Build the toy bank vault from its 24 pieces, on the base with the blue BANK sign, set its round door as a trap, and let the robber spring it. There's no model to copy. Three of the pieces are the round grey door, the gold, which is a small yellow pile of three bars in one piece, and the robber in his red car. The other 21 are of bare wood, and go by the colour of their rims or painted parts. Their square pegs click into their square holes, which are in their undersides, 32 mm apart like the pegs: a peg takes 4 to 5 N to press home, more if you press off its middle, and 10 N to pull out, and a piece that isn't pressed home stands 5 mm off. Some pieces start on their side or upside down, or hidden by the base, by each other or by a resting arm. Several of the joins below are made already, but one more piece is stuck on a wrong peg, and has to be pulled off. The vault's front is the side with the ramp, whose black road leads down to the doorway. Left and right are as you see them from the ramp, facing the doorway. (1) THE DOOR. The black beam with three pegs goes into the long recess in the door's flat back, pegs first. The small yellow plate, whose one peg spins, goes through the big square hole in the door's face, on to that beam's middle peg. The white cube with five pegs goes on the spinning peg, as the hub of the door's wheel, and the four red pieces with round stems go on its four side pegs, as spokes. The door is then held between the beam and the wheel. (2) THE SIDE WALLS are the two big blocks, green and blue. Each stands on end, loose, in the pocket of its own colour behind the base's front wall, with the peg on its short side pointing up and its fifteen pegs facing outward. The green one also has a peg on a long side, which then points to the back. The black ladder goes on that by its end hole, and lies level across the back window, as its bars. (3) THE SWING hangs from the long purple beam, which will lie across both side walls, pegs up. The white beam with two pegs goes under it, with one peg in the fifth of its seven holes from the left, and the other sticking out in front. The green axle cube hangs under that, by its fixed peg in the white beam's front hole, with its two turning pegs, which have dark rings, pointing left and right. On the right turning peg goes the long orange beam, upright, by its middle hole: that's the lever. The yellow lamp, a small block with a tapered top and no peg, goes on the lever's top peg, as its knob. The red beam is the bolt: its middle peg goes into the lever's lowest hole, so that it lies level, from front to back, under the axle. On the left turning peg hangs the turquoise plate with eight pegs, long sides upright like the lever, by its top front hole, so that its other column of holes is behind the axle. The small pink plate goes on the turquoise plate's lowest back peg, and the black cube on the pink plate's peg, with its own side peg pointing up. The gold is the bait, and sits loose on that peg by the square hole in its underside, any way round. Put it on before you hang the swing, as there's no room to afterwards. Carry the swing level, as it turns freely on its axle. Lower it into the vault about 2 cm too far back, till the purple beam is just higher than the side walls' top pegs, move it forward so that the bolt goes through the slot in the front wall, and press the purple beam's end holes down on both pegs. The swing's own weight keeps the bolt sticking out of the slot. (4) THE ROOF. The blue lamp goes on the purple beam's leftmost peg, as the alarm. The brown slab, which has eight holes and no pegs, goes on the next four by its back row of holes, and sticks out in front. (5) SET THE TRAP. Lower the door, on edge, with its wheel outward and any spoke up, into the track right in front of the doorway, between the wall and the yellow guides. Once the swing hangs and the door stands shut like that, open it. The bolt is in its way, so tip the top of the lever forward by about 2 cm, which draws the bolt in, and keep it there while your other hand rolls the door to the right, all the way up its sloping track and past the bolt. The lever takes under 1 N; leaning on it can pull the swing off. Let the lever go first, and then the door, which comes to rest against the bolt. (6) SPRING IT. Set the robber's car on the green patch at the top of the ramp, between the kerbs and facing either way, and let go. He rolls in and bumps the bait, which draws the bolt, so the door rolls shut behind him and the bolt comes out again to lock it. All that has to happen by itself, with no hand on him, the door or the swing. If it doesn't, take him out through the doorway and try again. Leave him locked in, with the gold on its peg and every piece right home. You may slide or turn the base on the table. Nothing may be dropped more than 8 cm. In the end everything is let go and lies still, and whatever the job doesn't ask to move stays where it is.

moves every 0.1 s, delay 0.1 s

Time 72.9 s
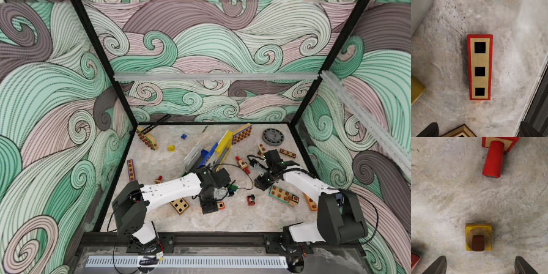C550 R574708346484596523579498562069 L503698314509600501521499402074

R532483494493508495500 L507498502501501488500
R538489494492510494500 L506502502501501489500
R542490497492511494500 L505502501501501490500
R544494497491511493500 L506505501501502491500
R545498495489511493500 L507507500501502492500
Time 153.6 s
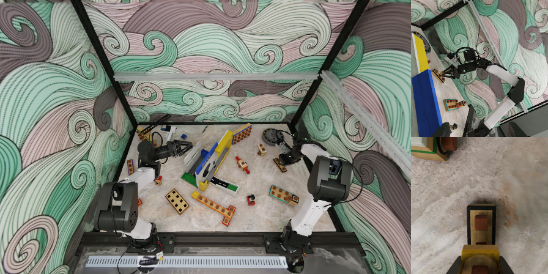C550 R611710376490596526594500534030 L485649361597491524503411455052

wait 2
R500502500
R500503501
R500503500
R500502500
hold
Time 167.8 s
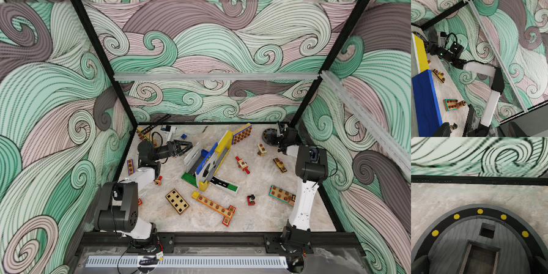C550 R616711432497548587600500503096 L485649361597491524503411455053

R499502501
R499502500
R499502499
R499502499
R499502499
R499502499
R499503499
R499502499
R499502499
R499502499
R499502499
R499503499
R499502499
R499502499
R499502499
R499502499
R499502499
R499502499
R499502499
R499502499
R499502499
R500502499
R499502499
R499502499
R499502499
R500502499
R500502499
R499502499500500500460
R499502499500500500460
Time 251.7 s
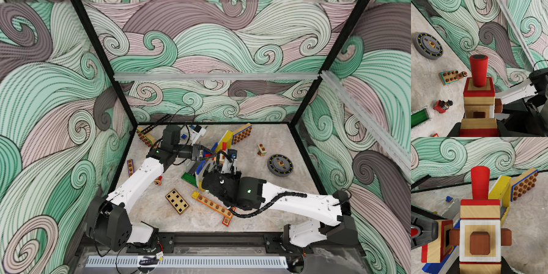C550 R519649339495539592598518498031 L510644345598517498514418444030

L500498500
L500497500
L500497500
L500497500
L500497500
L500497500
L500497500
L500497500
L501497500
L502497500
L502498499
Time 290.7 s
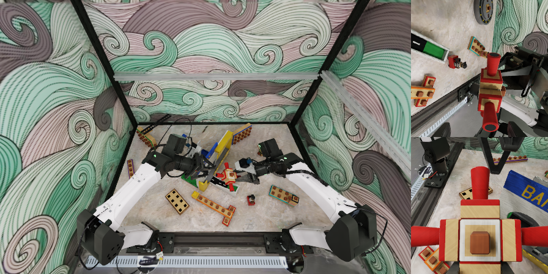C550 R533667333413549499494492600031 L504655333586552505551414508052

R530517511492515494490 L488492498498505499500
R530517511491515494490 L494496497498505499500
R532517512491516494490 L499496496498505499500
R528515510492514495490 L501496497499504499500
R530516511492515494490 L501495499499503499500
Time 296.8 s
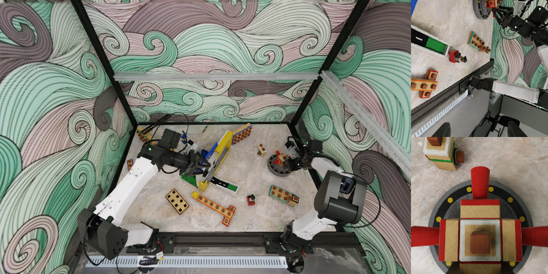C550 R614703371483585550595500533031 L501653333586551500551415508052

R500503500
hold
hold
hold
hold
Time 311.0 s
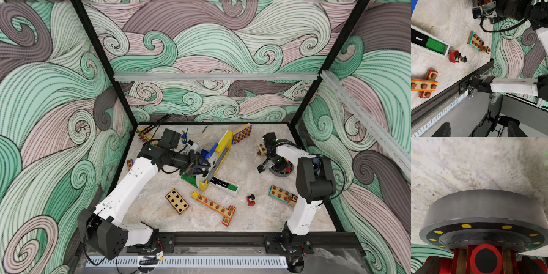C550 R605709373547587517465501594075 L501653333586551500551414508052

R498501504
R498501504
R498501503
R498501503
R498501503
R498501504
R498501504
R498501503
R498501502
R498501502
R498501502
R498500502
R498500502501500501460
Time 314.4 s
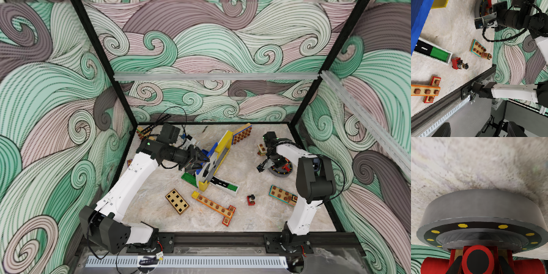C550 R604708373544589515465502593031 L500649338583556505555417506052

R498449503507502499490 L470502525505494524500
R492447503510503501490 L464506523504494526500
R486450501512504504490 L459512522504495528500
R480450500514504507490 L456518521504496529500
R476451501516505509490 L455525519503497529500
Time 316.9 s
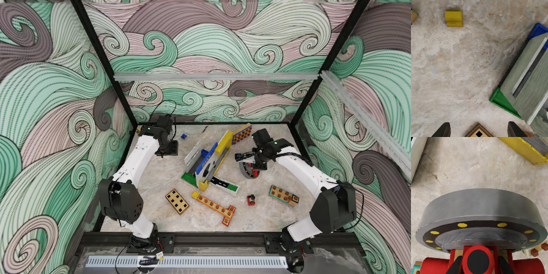C550 R556685359482593532512470595031 L455675369505594533600494501052

R442457506516510534490 L492501498501499504500
R442451503517510534490 L493501497500499504500
R451449505517508531490 L493501497500499504500
R454444501517507531490 L493501497500499504500
R455441499517507531490 L494501497500500504500
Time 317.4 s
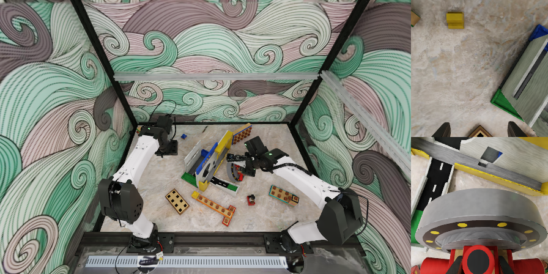C550 R541684354465586538530472591031 L455675369505594534600495501052

R457440497517506529490 L494501497500500503500
R456436494517505531490 L494501497500500503500
R458433492517506532490 L494501497500500503500
R465436497516505529490 L494501497500499503500
R466435496516505530490 L494501496500499503500
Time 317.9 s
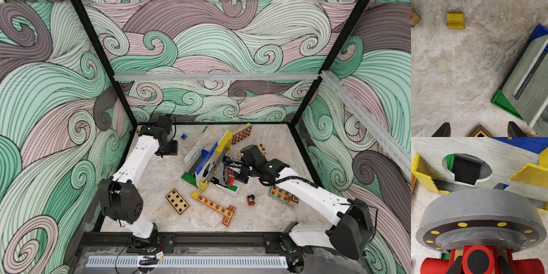C550 R531679346453577542539476589031 L455675369505594534600495501052

R466433497516506531490 L494501496500499503500
R465434494515505531490 L494501496500499503500
R464432494514504532490 L494501496500499503500
R472434504515504529490 L494501497500499503500
R473439511515504527490 L495500497
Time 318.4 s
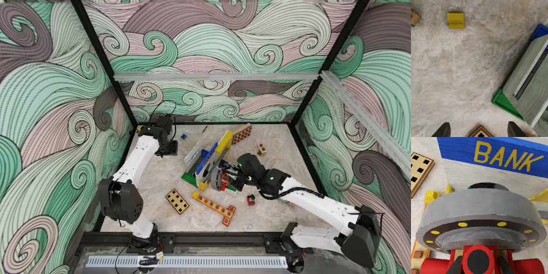C550 R523676338443569544545482587031 L455675369504594534600496501052

R472442514515504525490 L496499498
R473443513515503523490 L497499498
R472445515515502521490 L497499498
R474449517514501520490 L497498498
R475451519514501519490 L498498498
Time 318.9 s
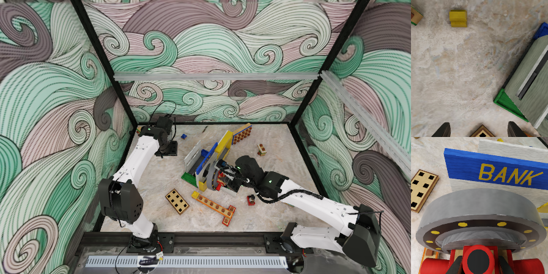C550 R518674338439565546549485586031 L454676369503594533600497501052

R478449517515501518490 L498498498
R477446517515501519490 L498498498
R477446517515501519490 L498498498
R475447518515501519490 L498498498
R476446517515501519490 L498498498
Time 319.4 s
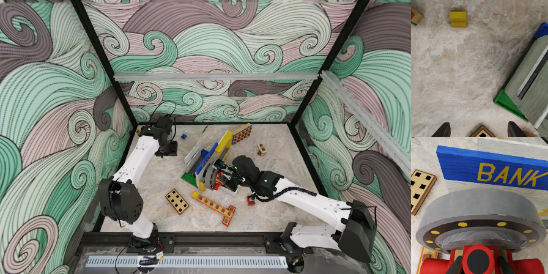C550 R516677339440566546549486586031 L454676368503594533600497502052

R477443516516501519490 L498498499
R479441515516501519490
R480440515516501519490
R481441515515500519490
R481441514515500519490
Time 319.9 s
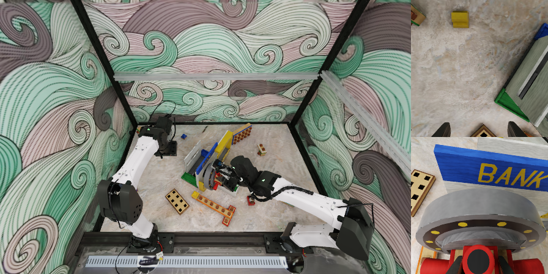C550 R516678340440566546550485586031 L453675368502594534600497502052

R481441515515500519490
R481441515515501519490
R481441515515501519490
R481441515515501519490
R481441515515500519490
R481441515515500519490
R482442514515500518490
R482444513515500518490
R483444513514500518490
R483444513514500517490
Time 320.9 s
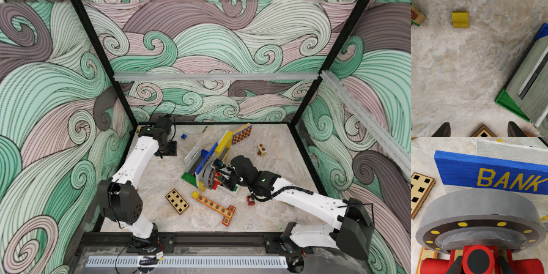C550 R515677340439564547550485585031 L453675368502594534600497502052

R483445513514500517490
R483445513514500517490
R484446512514500517490
R484446512514500517490
R484446513514500517490
R484446513514500517490
R484446512514500517490
R484446512514500517490
R484446512514500517490
R484446512514500517490
R500500500500500500490
R500500500
hold
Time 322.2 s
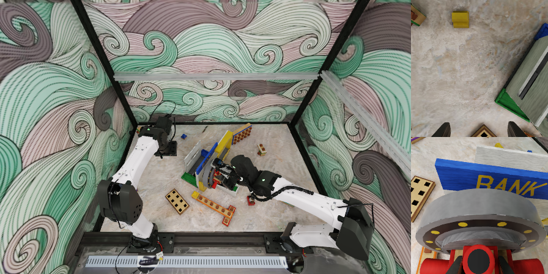C550 R515676340439564547550485585031 L453675368502594534600497502052

R498497502
R491479508506500508490
R482452514514500517490
R479438517517500521490
R479440516517500520490
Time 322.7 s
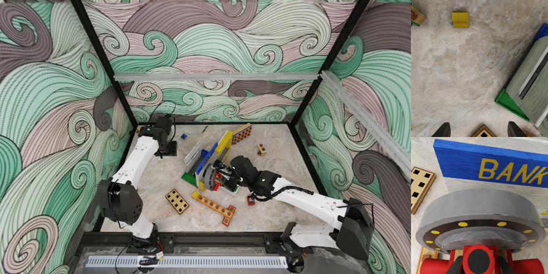C550 R516678340440566546550485586031 L453675368502594534600497502052

R483446513514500518490
R487455510512500515490
R490464508510500512490
R491467507509500511490
R491467507509500511490
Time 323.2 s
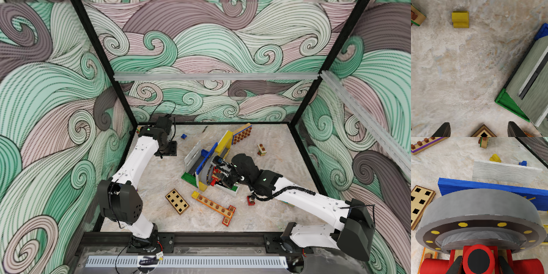C550 R513672342436559550551484585031 L453675368502594534600497502052

R491467507509500511490
R491467507509500511490
R491467507509500511490
R491468507509500511490
R492472506507500509490
R493479505506500507490
R494486504504500505490
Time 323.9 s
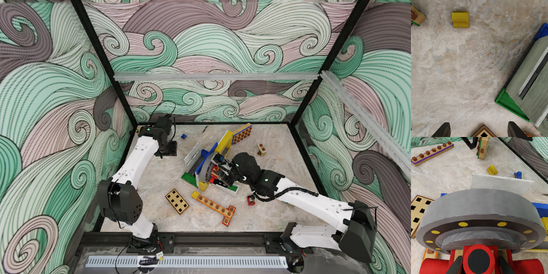C550 R512666343433552552552483584031 L453675368502594534600497502052

R495490503503500504490
R495490503503500504490
R495490503503500504490
R495491503503500504490
R495491503503500504490
R495490503503500504490
R495490503503500504490
R495490503503500504490
R495490503503500504490
R496490503503500504490
R496491503503500503490
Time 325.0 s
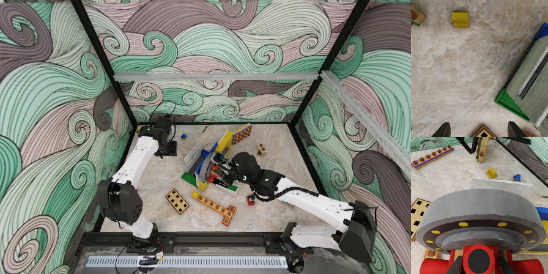C550 R511665343432551553552483584031 L453675368502594534600497502052

R497493503503500502490
R498495502
R498496502
R498496502
R498496502
R498496501
R499496501
R498496501
R499496502
R499496502
R499496502
R499496502
R499496502
R499497502 L500501500
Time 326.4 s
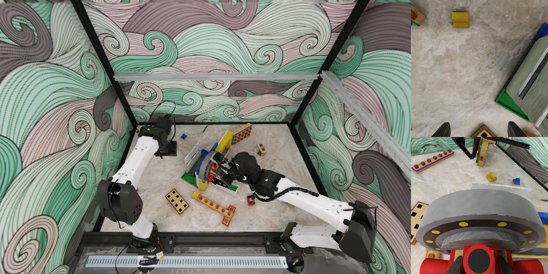C550 R511664343431550553552483584031 L453675368502594534600497502052

R499497502
R500498501
hold
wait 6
R498505502501500502490
R496510504501500503490
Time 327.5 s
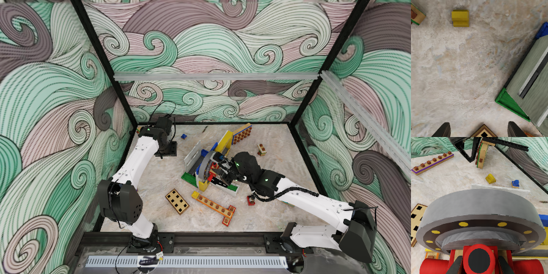C550 R511663343431548554552483583031 L453676368502594534600498502052

R495516505501500504490
R497524504500501503490
R498528504
R498527504
R497525505
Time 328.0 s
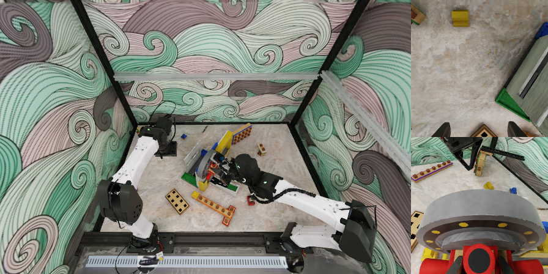C550 R509664345428542556553482583031 L453676368502594534600498502052

R497527505497500499490
R498527504496500498490
R499528504496500498490
R498528505496500498490
R498526504496500498490
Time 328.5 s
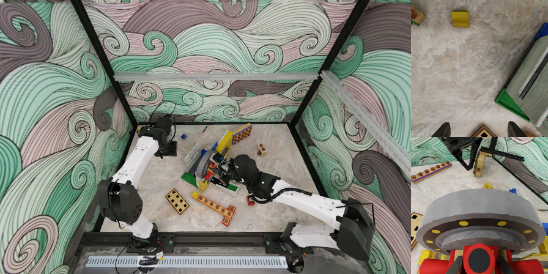C550 R508665346428540556554482582031 L453675368502594534600497502052

R498524503496500498490
R498523502496500498490
R498522501496500498490
R499522501496500498490
R499522502496500498490
R499522502496500498490
R498522501496500498490
R499522501496500498490
R499522501496500498490
R499522502496500498490
R499522502496500498490
R499522501496500498490
R500500500500500500490
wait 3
R500507501499500500490
R499517502497500499490
R499523502496500498490
R498523501496500498490
R499522501496500498490
R499522501496500498490
R499522501496500498490
R499522501496500498490
R498522501496500498490
R499521501496500498490
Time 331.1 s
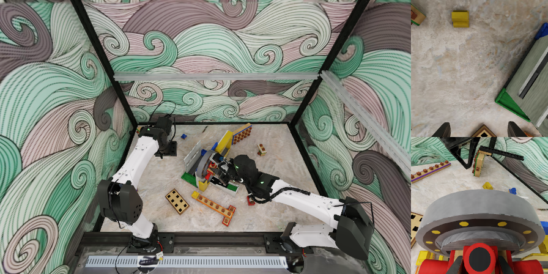C550 R508667347428541557554482582031 L453675368502594534600498502052

R499516500497499498490
R499510499
R499506499
R500504499
R500505499
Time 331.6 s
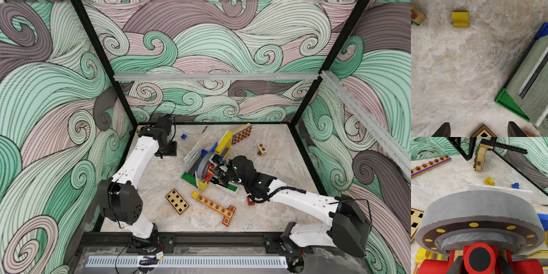C550 R508670347429543556554483582031 L453675368502594534600498502052

R500505499
R500505499
R500505499
R500505499
R500504499
R500504499
R500504499
R500504499
R500504499
R500504499
R500504499
R500504499
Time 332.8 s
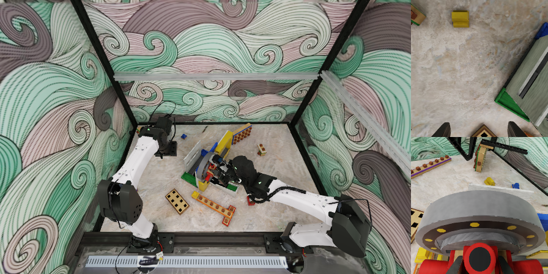C550 R508671347428543555554483583031 L453675368502594534600498502052

R500503499
hold
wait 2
R502503503
R504505507
R505508509
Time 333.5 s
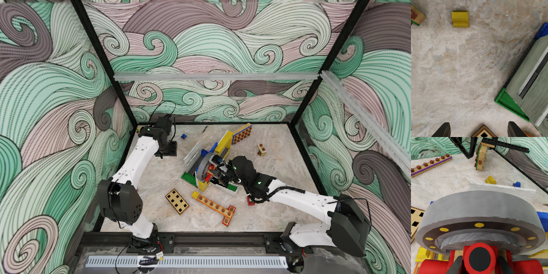C550 R508672347428543554553484583031 L453675368502594534600498502052

R506509510
R506509510501501498490
R505507509
R503507506
R502509505
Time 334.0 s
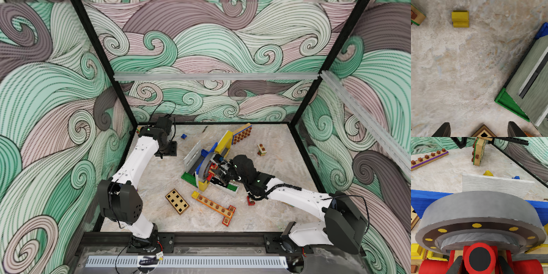C550 R510675350429545554554485583031 L453675368502594534600498502052

R503512505
R503515506
R503518505
R502518503
R501517502
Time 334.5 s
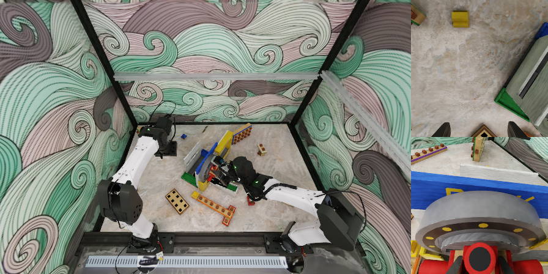C550 R511683351429545554554485583031 L453675368502594534600498502052

R500516502
R499508502503499501490
R499504502503499501490
R499501501504499501490
R499503501503499501490
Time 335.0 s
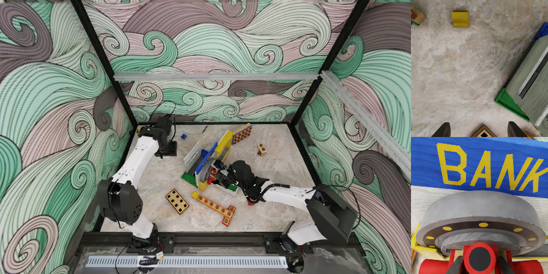C550 R511688351429545554554484583031 L453675368502594534600498502052

R499506500
R500506500
R500506499
R500506499
R500506499
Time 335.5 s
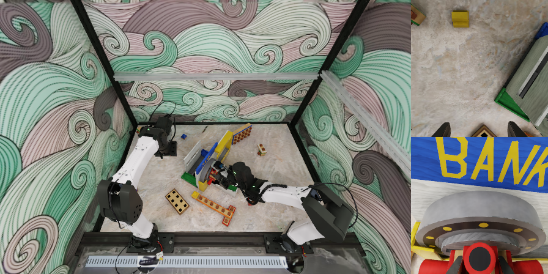C550 R511691351429544555554484583031 L453676368502594534600498502052

R500506499
R500505499
R500503499
R501503499
R501503499
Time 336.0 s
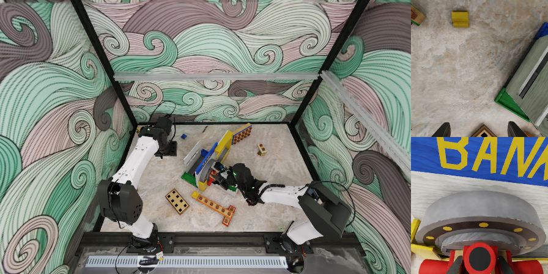C550 R511692351429543555554484583031 L453676368502594534600498502052

R501503499
R500502499
R500503499
R500502499
R501502499
R501502499
R501503499
R501503499
R501503499
R501503500
R501502499500500498524
R501503499500500498524
R501503499500500498521
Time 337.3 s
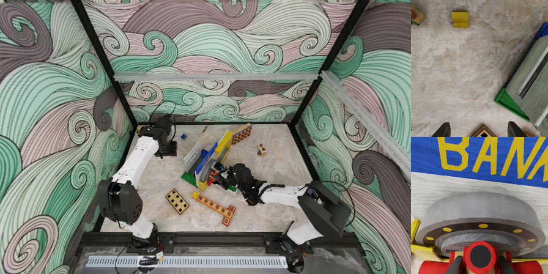C550 R510689352427538557554483582053 L453676368502594534600498502052

R505515496496500494500
R507522494493500492500
R508526494492500490500
R509527493492500490500
R508528492491500490500
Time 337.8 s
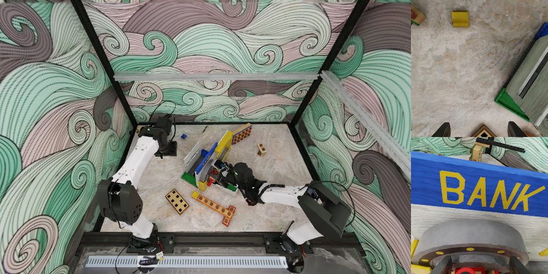C550 R509686353425533558555481581053 L453676368502594534600498502052

R508529492491500489500
R509530492491500489500
R509530492491500489500
R509530492491500489500
R509530492491500489500
R509530492490500489500
R509530492490500489500
R508530492490500490500
R508530492490500489500
R508529492490500490500
R508529492490500490500
R513522489492500491500
R517515487494500493500
R523508482495500495500
R528507478495500495500
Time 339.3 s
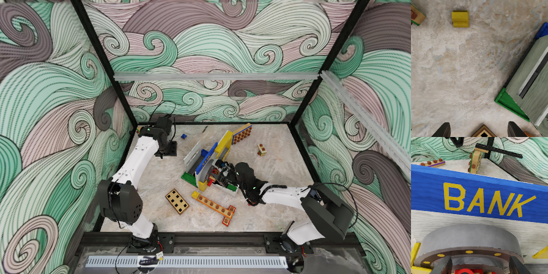C550 R510681352424528559556480581053 L453676368502594534600498502052

R533507477495500495500
R536508476494500495500
R541521490490502492534
R542534503486503490534
R540546512483504488519
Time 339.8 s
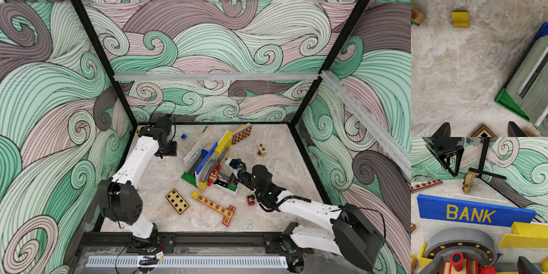C550 R521668349424516563560478577078 L453676368502594534600498502052

R536552514482503488500
R531550515482502490500
R529548518482502491500
R526546522481502492500
R524539525483502494500
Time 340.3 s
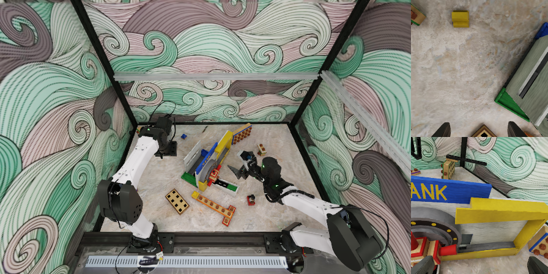C550 R537674362432522569567481572087 L453676368502594534600498502052

R522536525484502496500
R522538524483502496500
R522537525484502497500
R521534526484502497500
R522534526484502498500
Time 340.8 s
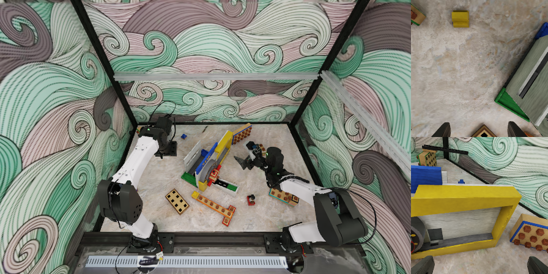C550 R548677377437526573572484568087 L453676368502594534600498502052

R522534526484503498500
R522536525483503499500
R522538525483503499500
R522539525482503499500
R519539521482503499500
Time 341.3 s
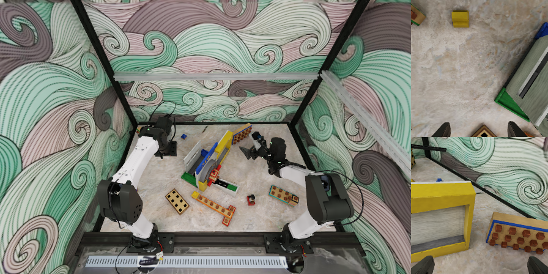C550 R557678393441526577576486563087 L453676368502594534600498502052

R519540521481503500500
R519542522480504500500
R516543515480503500500
R516544515479503501500
R516545514479503501500
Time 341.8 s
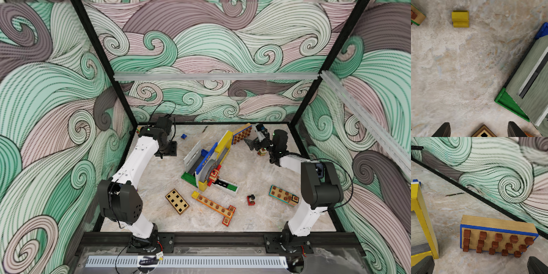C550 R564679405445527579580487559087 L453676368502594534600498502052

R512544510480503501500
R511545508479503501500
R508546506479502502500
R508544506480502502500
R505546504480502502500
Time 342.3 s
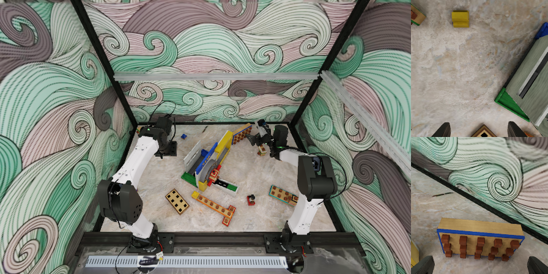C550 R569681415448528581582489556087 L453676368502594534600498502052

R501546500480502502500
R497545500480501502500
R498544497480501501500
R498544496481501501500
R496544495481501501500
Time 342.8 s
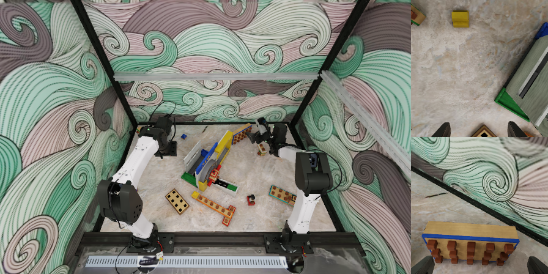C550 R570683419448528581582490556087 L453676368502594534600498502052

R495545496481501501500
R493545497481501501500
R494543495482501500500
R495542492482501500500
R497541491482501500500
